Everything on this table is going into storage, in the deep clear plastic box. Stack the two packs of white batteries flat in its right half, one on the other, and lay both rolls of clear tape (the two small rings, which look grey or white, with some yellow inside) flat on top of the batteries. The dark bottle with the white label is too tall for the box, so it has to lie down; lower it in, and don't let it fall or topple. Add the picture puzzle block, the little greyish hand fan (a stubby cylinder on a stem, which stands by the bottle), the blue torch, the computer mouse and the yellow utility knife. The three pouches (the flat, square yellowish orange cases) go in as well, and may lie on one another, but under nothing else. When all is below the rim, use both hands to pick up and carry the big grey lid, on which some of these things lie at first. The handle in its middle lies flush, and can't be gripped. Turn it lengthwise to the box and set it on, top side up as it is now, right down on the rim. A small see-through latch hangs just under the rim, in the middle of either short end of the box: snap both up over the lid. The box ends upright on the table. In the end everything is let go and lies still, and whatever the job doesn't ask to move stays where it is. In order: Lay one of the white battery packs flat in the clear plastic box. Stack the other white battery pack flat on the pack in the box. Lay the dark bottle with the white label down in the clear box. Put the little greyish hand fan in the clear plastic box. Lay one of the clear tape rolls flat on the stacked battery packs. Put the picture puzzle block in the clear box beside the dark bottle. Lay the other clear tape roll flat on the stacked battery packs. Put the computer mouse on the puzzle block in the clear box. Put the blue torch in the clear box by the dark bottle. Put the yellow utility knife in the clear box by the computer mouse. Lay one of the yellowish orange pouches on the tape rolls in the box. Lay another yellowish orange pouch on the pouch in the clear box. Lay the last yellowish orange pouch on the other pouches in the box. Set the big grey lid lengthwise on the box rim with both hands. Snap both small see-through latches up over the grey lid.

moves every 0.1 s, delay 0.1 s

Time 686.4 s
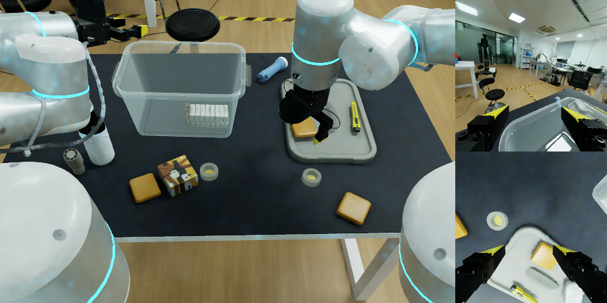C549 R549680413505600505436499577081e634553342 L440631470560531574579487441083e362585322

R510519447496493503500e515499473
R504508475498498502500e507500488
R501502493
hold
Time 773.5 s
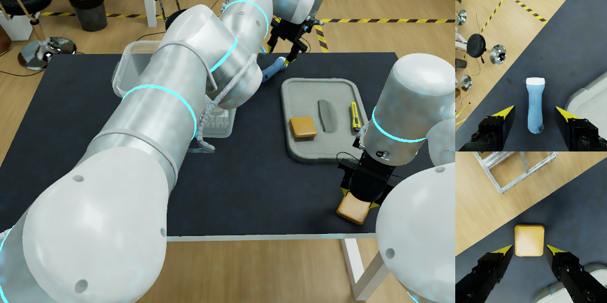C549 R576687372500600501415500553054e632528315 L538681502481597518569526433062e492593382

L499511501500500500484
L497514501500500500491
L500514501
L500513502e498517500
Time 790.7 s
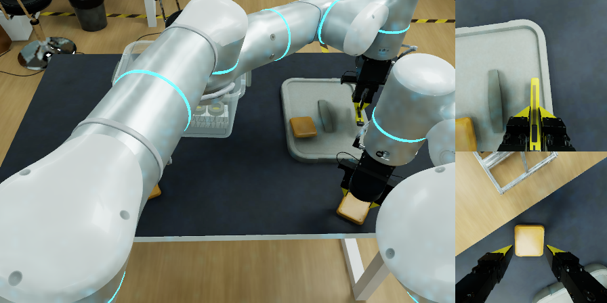C549 R576687372500600501415500553054e632528315 L592684448500600499599499488014e489589381

hold
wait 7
L495497502e495498502
L480491507500503500490e480494507
L458481515499506500490e460488512
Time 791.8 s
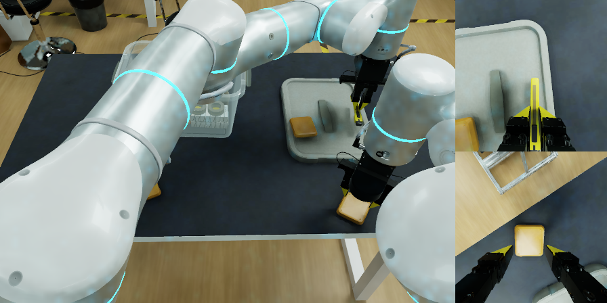C549 R576687372500600501415500553054e632528315 L590684448500600499599500486014e486588382

L436470523499507499490e440481515
L419458528499508498490e423474513
L405449525500510499490e411469508
L398442520502511499490e404465499
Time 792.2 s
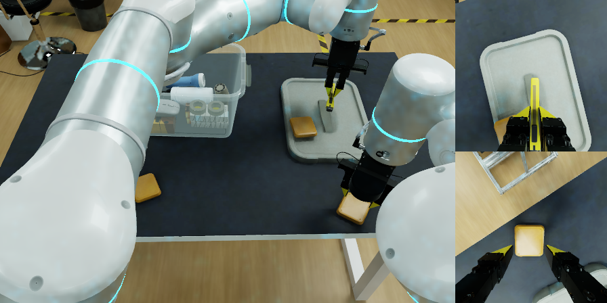C549 R576687372500600501415500553054e632528315 L567673453500600496596499472014e465581386

L398438511503512499490e403463490
L400438502503511500490e407463481
L408442495504510501490e416465474
L422449492504509501490e430470472
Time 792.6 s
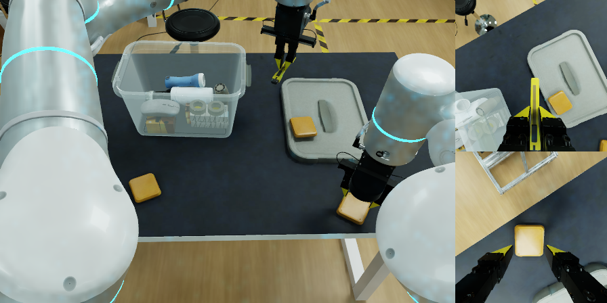C549 R576687372500600501415500553054e632528315 L531652455499600498589500454014e433569383

L439461490503507501490e447476474
L461475493502503501490e466485482
L482489496e484493491
L496496499
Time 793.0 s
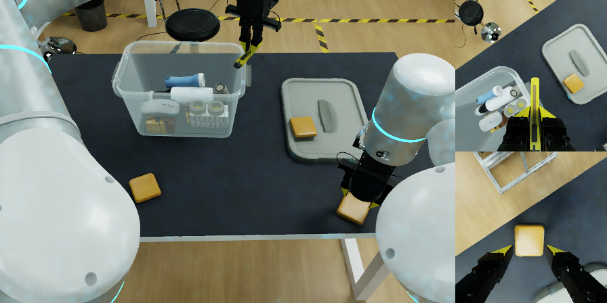C549 R576687372500600501415500553054e632528315 L511640451498600502585503447014e414561375

hold
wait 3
L488505504501501500490e492501496
L458521512501502500490e476503488
L417543517500502500490e457508477
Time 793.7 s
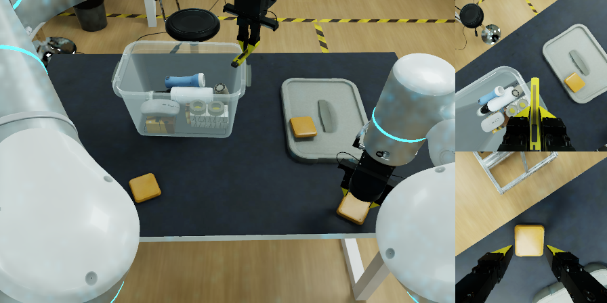C549 R576687372500600501415500553054e632528315 L508640452499600503583503444014e411562373

L383564513498500501490e443513467
L372575500496499501490e441517462
L386573487495499501490e449517463
L421554483496498501490e466513473
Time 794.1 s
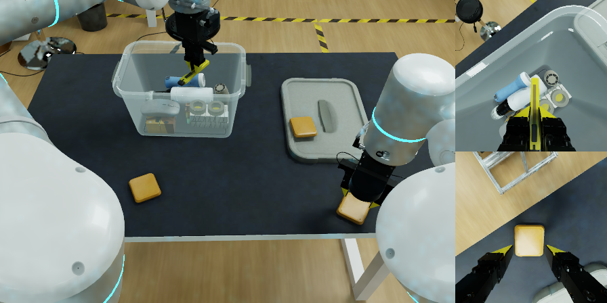C549 R576687372500600501415500553054e632528315 L476659457500600503580502440014e395566364

L463526488498498500490e484506487
L491508495
L501501498
hold
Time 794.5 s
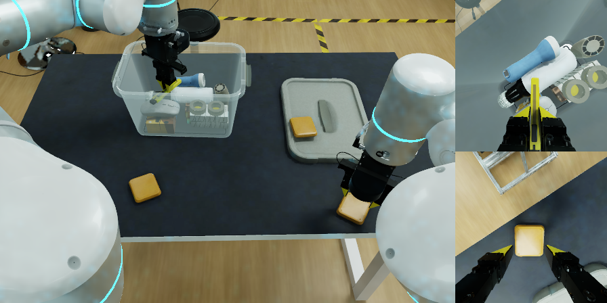C549 R576687372500600501415500553054e632528315 L456672453500600500581500441014e386569357

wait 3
L500504500
L500508500
L500507500
L500506500
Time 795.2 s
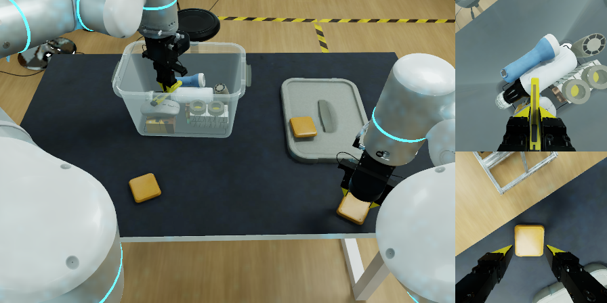C549 R576687372500600501415500553054e632528315 L456674453500600500581500441014e386570357

L501506501
L500505501
L500505501
L500505501
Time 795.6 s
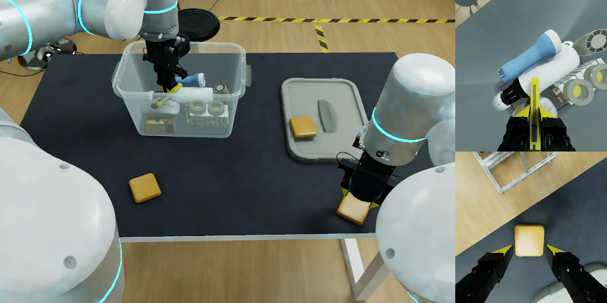C549 R576687372500600501415500553054e632528315 L456676453500600500581499441014e386570357

L500504501500500501514
L500502501500500501507
L500501501500500501505
hold
